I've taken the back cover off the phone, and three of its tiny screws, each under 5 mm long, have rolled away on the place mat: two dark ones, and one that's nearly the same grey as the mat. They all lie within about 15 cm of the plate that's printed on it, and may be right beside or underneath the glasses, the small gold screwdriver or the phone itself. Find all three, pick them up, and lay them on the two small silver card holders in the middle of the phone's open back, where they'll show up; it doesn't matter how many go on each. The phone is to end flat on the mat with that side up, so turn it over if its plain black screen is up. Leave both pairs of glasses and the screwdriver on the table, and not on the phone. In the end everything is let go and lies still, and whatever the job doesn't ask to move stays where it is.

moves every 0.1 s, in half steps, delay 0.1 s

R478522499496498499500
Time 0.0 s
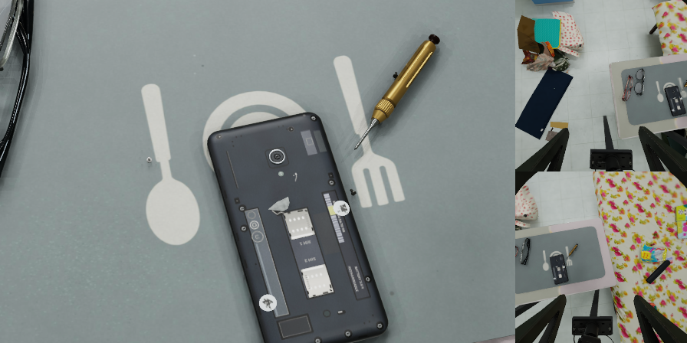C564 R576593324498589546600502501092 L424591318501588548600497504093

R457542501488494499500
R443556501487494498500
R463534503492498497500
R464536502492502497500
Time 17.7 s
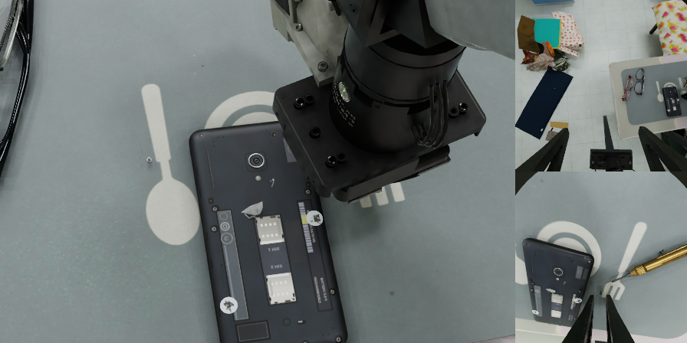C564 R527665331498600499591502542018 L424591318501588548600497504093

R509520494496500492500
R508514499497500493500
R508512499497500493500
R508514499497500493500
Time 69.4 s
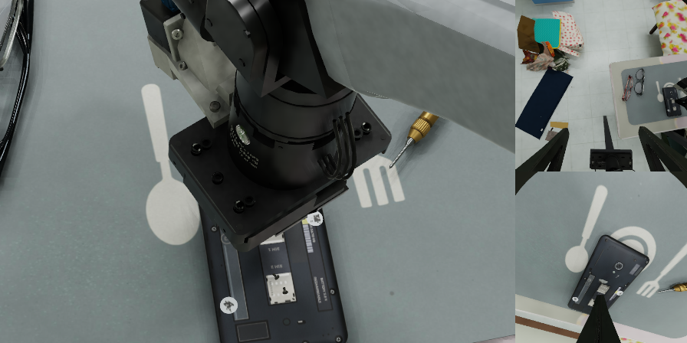C564 R513661324497600500582503557002 L424591318501588548600497504093

R504500498
hold
hold
hold
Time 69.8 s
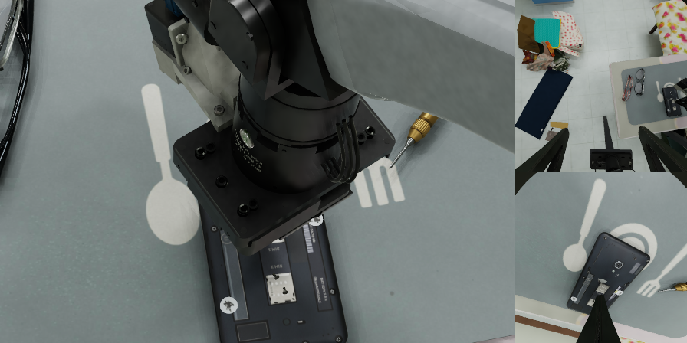C564 R514662323497600499582503557002 L424591318501588548600497504093

hold
R500496503
R499496502
R499496502
R499496502
R502496501
R502496501
R500494500
R499494502
R499494502
R499494502
R500494503
R504504505502500497500
R507514507502500494500
R508514506502500494500
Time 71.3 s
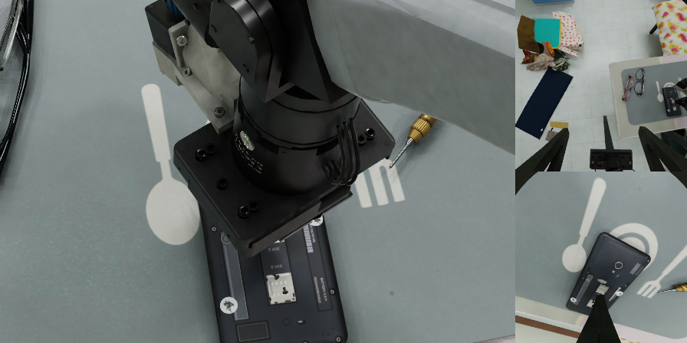C564 R514662324497600500582503557002 L424591318501588548600497504093

R510520500499500492500
R510526497494500491500
R509530494493500490500
R507530493493500493500
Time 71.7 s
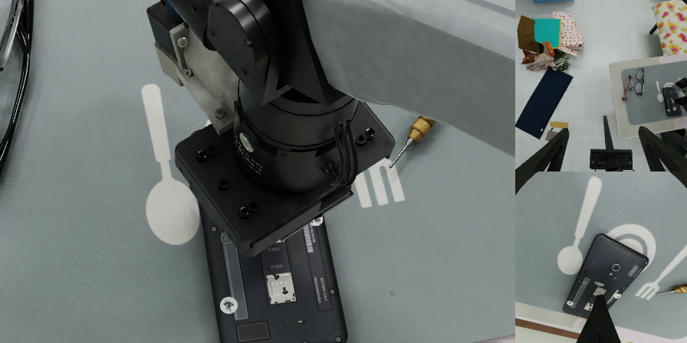C564 R514664324499600500582501557002 L424591318501588548600497504093

R506526495493500493500
R506526495493500493500
R506524495493500493500
R505522496495500494500
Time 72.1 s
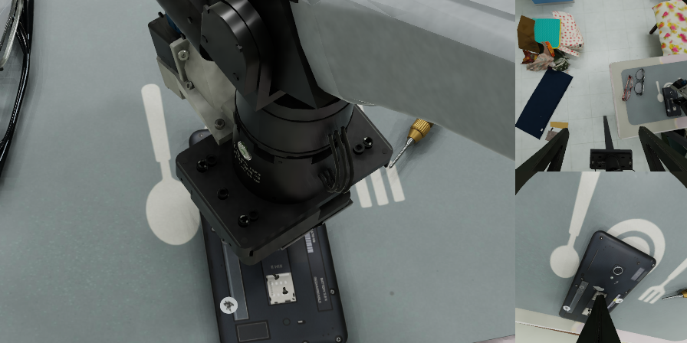C564 R515666324501600498582501557002 L424591318501588548600497504093

R505522496495500494500
R506522495495500494500
R506522495495500494500
R506522495495500494500
R506522495495500494500
R506522495495500494500
R505522496495500494500
R505522496495500494513
R505522496495500494513
R505522493493500495508
R500522490492500497500
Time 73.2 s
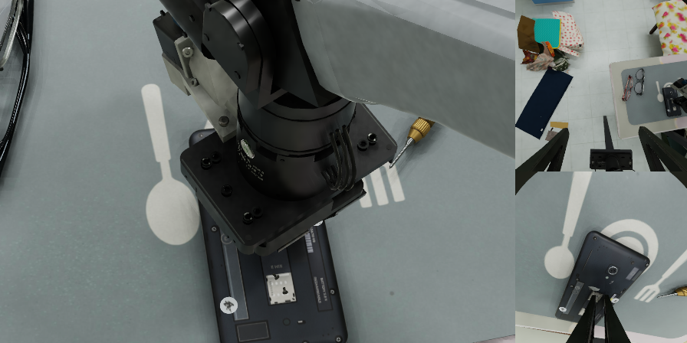C564 R516666324503600499582498557013 L424591318501588548600497504093

R500522490492500497500
R500522490492500497500
R500522490492500497500
R500522490492500497500
R500522490492500497500
R500522490492500497500
R500522490492500497500
R496502495497500500500
R493482500504500505500
R490454503507500507500
R488428506510500510500
R495406489507500510505
R502390477506500509505
R508394461505500511509
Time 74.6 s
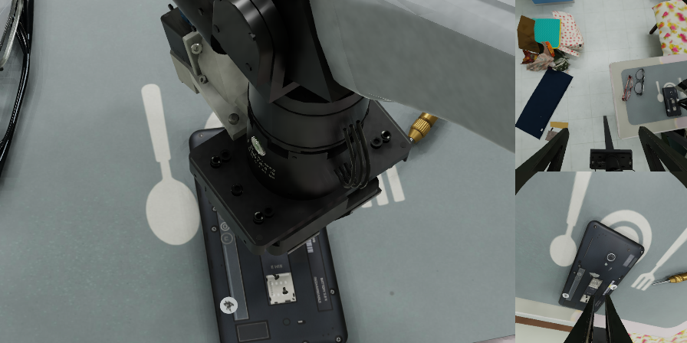C564 R518660322504600498582498557017 L424591318501588548600497504093

R511404454503500510507
R516414443499500509509
R522424432495502507506
R512448449498500506500
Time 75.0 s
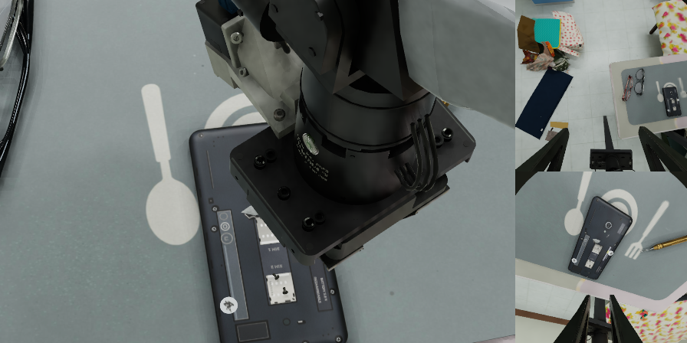C564 R523647314503600497582499557029 L424591318501588548600497504093

R499468470500500507500
R490484483
R493488483
R492488484
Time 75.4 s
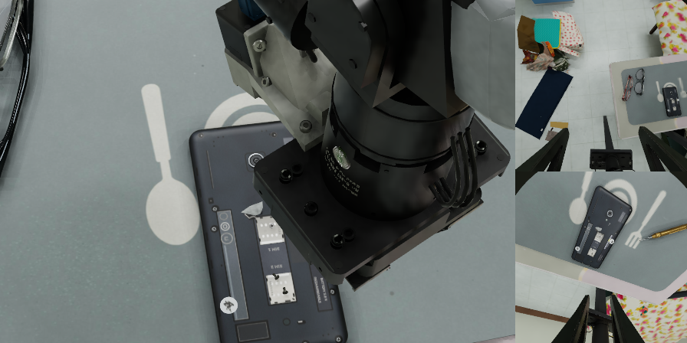C564 R524643311502600497582500557030 L424591318501588548600497504093

R492488484
R493488485
R493488485
R493488485
R493488485
R493488485
R494488488
R496490492
R498494496
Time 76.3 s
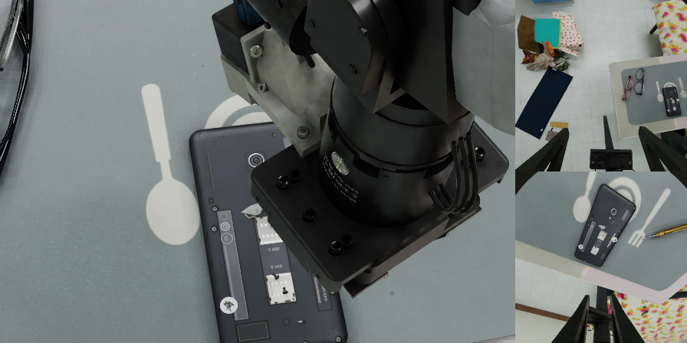C564 R523642310501600496582502557030 L424591318501588548600497504093

hold
hold
hold
hold
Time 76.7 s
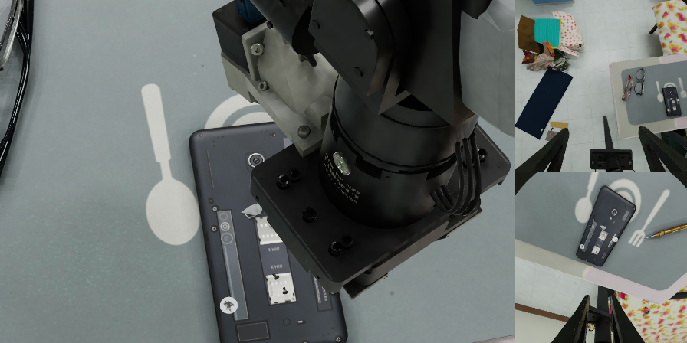C564 R523641310500600497582502557030 L424591318501588548600497504093

hold
hold
hold
hold
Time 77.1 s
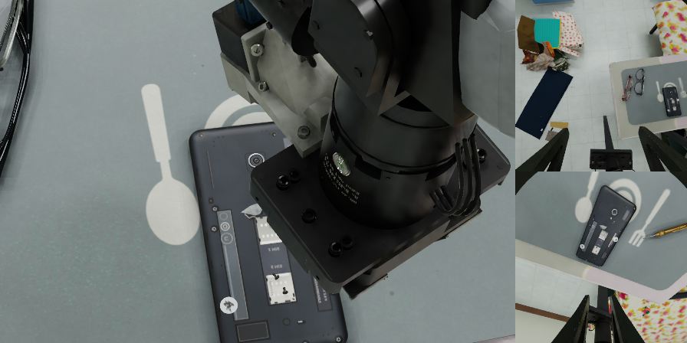C564 R523641310500600496582502557030 L424591318501588548600497504093

hold
hold
hold
hold
